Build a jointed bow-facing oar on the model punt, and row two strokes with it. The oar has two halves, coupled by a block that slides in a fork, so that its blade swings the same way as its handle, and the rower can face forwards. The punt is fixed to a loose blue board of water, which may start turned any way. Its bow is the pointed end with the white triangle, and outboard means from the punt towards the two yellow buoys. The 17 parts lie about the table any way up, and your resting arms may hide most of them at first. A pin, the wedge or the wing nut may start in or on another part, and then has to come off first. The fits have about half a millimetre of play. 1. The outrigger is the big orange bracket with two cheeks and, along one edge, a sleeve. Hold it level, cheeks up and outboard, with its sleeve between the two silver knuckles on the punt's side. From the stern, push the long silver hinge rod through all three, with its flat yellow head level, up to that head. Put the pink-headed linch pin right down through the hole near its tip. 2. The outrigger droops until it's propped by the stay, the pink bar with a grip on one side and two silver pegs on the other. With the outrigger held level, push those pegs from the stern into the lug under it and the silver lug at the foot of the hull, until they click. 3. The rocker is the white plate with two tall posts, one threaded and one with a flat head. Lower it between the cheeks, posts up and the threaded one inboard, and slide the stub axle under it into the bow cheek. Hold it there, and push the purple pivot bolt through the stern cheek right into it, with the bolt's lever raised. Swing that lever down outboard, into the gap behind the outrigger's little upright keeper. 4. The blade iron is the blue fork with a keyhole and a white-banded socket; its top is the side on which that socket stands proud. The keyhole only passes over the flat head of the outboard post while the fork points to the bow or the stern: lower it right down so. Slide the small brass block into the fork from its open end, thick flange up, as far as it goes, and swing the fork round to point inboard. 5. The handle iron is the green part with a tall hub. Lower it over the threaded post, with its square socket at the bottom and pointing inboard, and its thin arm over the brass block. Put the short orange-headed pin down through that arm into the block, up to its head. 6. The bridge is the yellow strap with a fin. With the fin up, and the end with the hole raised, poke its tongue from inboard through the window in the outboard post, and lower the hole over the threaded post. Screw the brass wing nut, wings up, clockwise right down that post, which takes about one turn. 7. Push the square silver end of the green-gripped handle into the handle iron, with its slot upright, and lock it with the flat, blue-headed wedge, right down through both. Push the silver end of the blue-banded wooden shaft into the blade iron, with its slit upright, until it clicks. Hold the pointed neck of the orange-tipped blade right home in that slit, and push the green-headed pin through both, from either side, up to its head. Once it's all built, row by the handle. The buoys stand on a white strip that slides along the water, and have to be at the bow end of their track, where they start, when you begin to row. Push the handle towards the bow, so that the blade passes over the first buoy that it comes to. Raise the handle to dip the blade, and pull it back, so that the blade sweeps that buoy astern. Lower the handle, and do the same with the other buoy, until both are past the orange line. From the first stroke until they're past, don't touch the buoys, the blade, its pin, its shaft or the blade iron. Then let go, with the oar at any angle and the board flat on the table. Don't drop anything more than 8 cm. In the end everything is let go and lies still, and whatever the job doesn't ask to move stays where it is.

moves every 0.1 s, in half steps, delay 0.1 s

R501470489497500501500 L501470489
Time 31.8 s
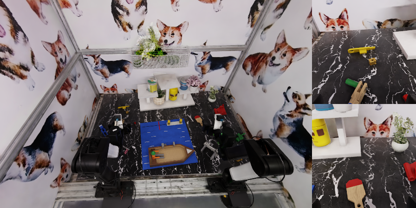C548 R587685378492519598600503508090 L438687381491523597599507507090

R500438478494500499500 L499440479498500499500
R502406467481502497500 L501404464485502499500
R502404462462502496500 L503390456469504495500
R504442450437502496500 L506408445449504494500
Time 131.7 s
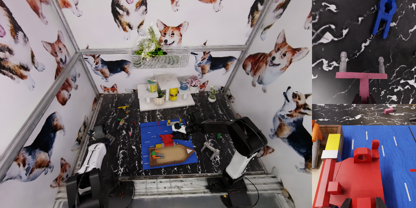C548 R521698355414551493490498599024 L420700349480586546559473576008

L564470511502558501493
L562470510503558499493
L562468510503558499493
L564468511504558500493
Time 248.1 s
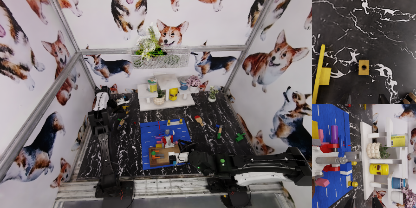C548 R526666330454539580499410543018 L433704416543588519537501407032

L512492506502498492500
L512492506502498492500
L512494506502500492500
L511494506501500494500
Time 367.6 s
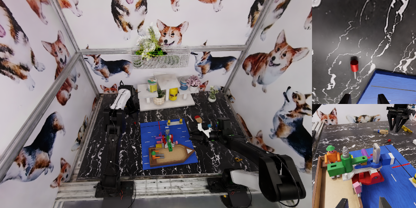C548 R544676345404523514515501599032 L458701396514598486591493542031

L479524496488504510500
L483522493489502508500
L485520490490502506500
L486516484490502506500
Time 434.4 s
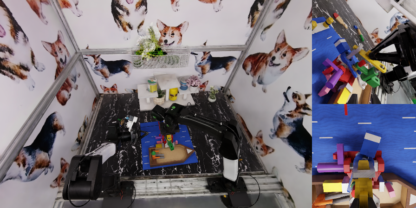C548 R515679352499598521599499510007 L485674349596516524527421445016

R504494488
R504494488
R503494490
R501496494
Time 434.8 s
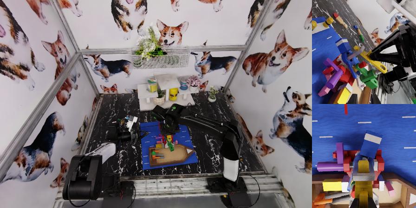C548 R515679351499598521599499510007 L485674349596516524527421445016

R500496496
R500496496
R500496496
R502496496
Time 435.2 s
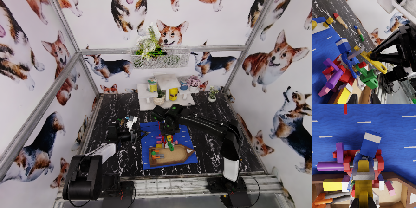C548 R515679351499598521600499509007 L485674349596516524527421445016

R501496498
hold
hold
hold
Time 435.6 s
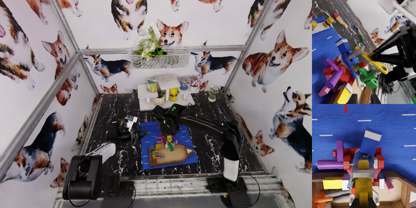C548 R515679350499598521600499510007 L485674349596516524527421445016

R500500500507500499493
R498502499515498501493
R500502500515500501493
R497502505511500501493
R497504514509502500493
R497506514507502499493
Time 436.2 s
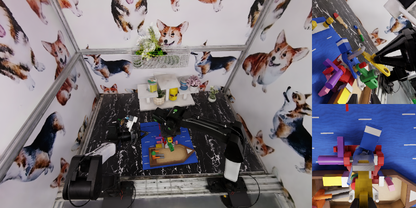C548 R515678348498597524599500511007 L485674349596516524527421445016

R497506514507502499493
R498506512507502499493
R498506512505502498493
R500504509
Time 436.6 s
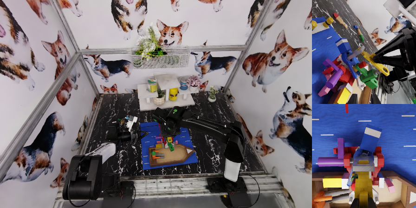C548 R515678349498597525599499510007 L485674349596516524527421445016

R498502508
R498504504
R499504502
R499504502
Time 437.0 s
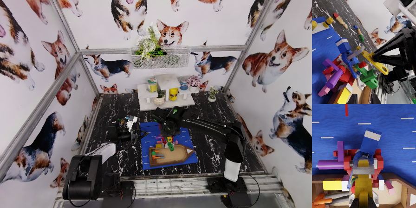C548 R515678350498596527600499510007 L485674349596516524527421445016

R499504502
hold
R499504502
hold
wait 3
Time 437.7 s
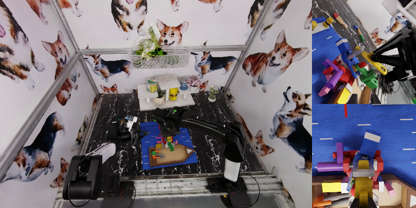C548 R515679350499596527600498510007 L485674349596516524527421445016

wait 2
R498500499505500503493
R500504500512500504493
R501506498516500504493
R504504497520500506493
R502502496512500506493
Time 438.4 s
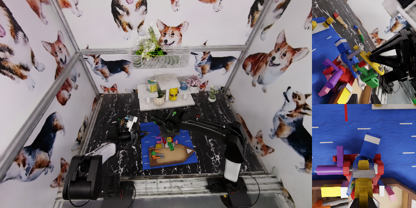C548 R515680351499594534599498510007 L485674349596516524527421445016

R502500496508500506493
hold
R503498495
R504498493
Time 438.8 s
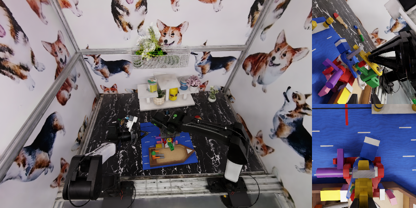C548 R515680351498593537599498510007 L485674349596516524527421445016

R504498493
R504498493
R503498495
R502498496
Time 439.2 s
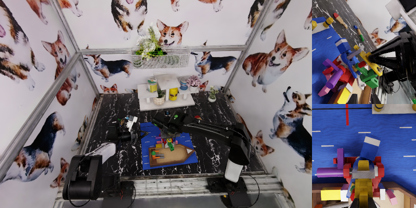C548 R515680351497593537599499510007 L485674349596516524527421445016

R502498496
R502498496
hold
R500502496504500500493
R499506497512500502493
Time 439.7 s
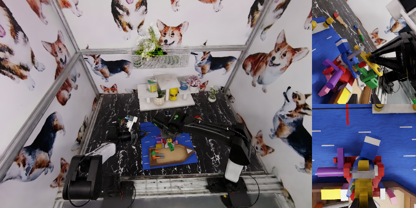C548 R515680350496593537599500510007 L485674349596516524527421445016

R499508497518500500493
R499510497521500499493
R499510502516500499493
R498508504510500498493
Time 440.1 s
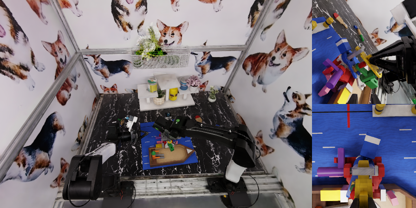C548 R515681349495589545599501511007 L485674349596516524527421445016

R500508504
R500506504
R501506503
R501506503
R501508503
R501506503
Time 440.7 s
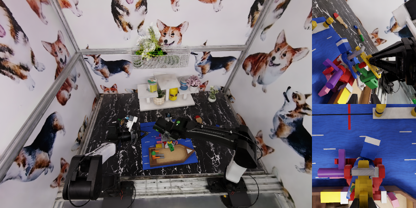C548 R515681349495588546599500511007 L485674349596516524527421445016

R501508503
R501508503
R501506503
R502504501
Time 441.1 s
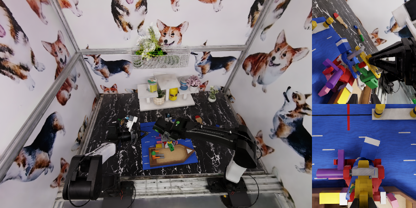C548 R515681349496588547599499511007 L485674349596516524527421445016

R500504500
R500504500
R500504500
hold
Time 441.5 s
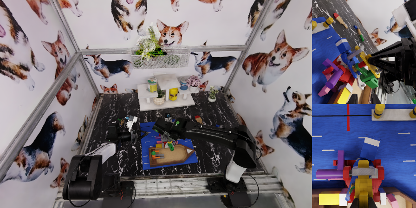C548 R515681350496588548599499511007 L485674349596516524527421445016

hold
R500502500499500502514
R500502500499500502511
R500502500498500499509
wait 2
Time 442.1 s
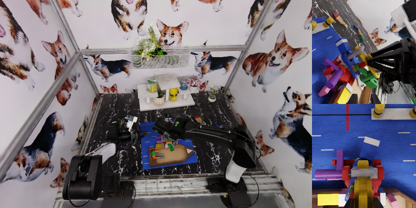C548 R515682350496588547599498511018 L485674349596516524527421445016

hold
R498486495
R498476487
R499464481
R498454478
R511436470
R530420459
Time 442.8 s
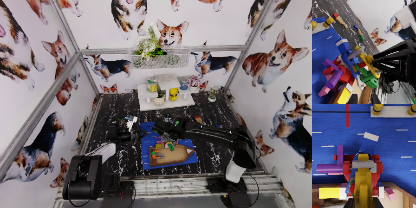C548 R515679347498589546599497511018 L485674349596516524527421445016

R561424462503502504540
R580428468503504506540
R595444473504504505523
R574468480
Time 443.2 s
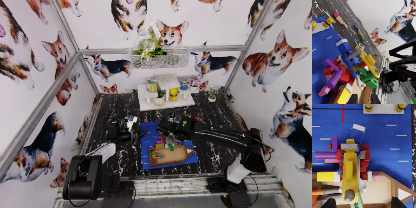C548 R524670341497589546599498511058 L485674349596516524527421445016

R573482486497506494500
R578488489491508486500
R596488485487512482500
R578486484490508488500
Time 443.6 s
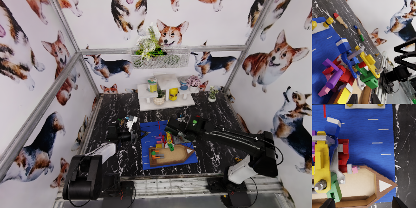C548 R535670340505590542599492506059 L485674349596516524527421445016

R581484479488506489500
R586486477486506488500
R601488476482508486500
R579488478486504488500
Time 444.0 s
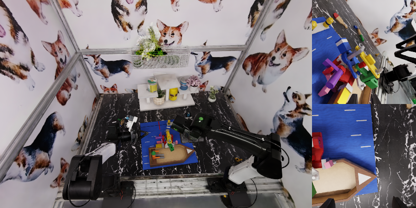C548 R547669339513593536599486501059 L485674349596516524527421445016

R578492476485504490500
R583498476482504491500
R597500474478506491500
R576496476483504493500
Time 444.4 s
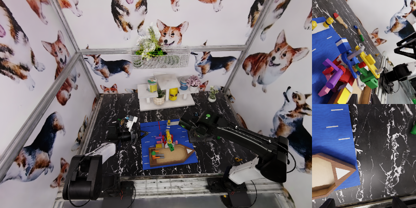C548 R559670337520594526598480496059 L485674349596516524527421445016

R570500474482500495500
R576510472479500496500
R590518470477504497500
R567510476482500500500
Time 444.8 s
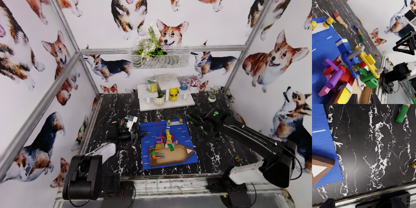C548 R571672335524596515597476493059 L485674349596516524527421445016

R560514475483498502500
R562522476482498504500
R575534474479502505500
R552522482486498506500
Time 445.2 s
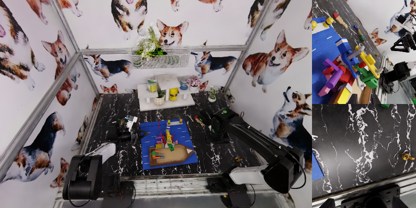C548 R582676332526597502596475490059 L485674349596516524527421445016

R545524487488496510500
R549530489489496512500
R564540486485500512500
R544526489490496511500
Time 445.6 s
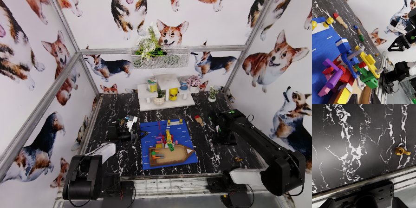C548 R592682329522597491596477486059 L485674349596516524527421445016

R541526495493494514500
R547532493492496516500
R563544488488502519500
R542532493493496514500
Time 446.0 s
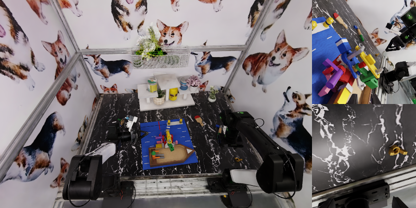C548 R602687327515597483597482482059 L485674349596516524527421445016

R540534496494492515500
R547536497495494518500
R560542493492500519500
R545534496496496516500
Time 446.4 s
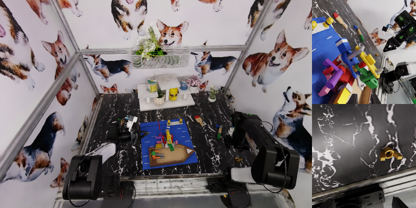C548 R611694326507597477597488478059 L485674349596516524527421445016

R534528500501492516500
R530522500502492514500
R528522499502496514500
R524520497501496512500
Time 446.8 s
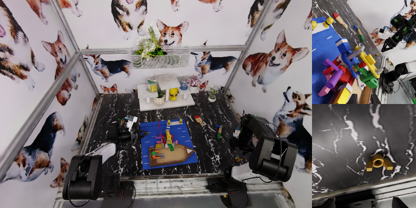C548 R617698325500597474597493477059 L485674349596516524527421445016

R518514500502496510500
R513510500503496508500
R512508499503496508500
R512506502503498506500
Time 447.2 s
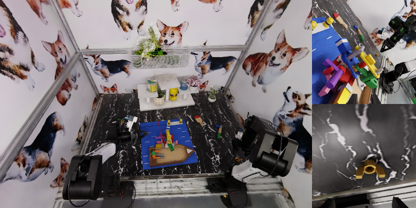C548 R620701324497596473597497477059 L485674349596516524527421445016

R512506502503498506500
R512504502503498506500
R509500505504498505500
R503496506505498503500
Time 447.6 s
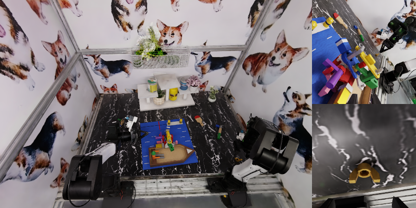C548 R622703324494596472597499476059 L485674349596516524527421445016

R501494507505496503500
R501492507505496503500
R499492506505498503500
R499492506
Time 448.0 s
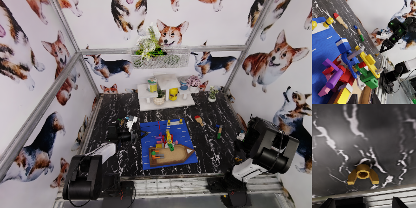C548 R622703324494596473597499476059 L485674349596516524527421445016

R499494506
R500494504
R499494502
R500496500
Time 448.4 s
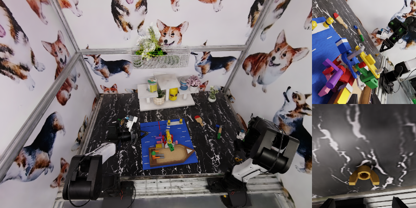C548 R623703325493596474597501477059 L485674349596516524527421445016

R499496497
R499496497
R499498497
R499498497
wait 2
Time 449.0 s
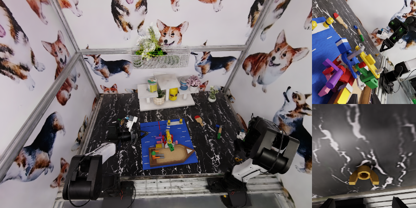C548 R623702325493597475597501477059 L485674349596516524527421445016

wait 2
R498518495
R498532490498498499500
R498540487
R498542490
R502538496
